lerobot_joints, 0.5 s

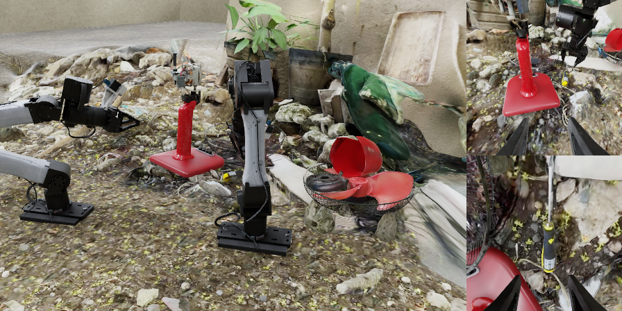R joints 17 102 80 -62 -1 73, 335 -196 102, 11 4 -99, -83 -55 -11, 56. L joints -59 27 33 -25 -16 -7, 168 113 251, 71 -63 -31, -66 -75 2, 46. Camera -841 -418 622, 89 19 -41, 21 -98 0
{"right_j1.pos": 16.9, "right_j2.pos": 101.7, "right_j3.pos": 80.3, "right_j4.pos": -62.1, "right_j5.pos": -0.7, "right_j6.pos": 73.3, "right_grip.pos": 59, "left_j1.pos": -58.8, "left_j2.pos": 26.9, "left_j3.pos": 32.8, "left_j4.pos": -24.8, "left_j5.pos": -15.9, "left_j6.pos": -6.6, "left_grip.pos": 49}

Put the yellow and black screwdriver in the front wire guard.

{"right_j1.pos": 17.2, "right_j2.pos": 102.8, "right_j3.pos": 80.4, "right_j4.pos": -62.9, "right_j5.pos": -1.7, "right_j6.pos": 73.1, "right_grip.pos": 60, "left_j1.pos": -58.8, "left_j2.pos": 26.9, "left_j3.pos": 32.8, "left_j4.pos": -24.8, "left_j5.pos": -15.9, "left_j6.pos": -6.6, "left_grip.pos": 49}
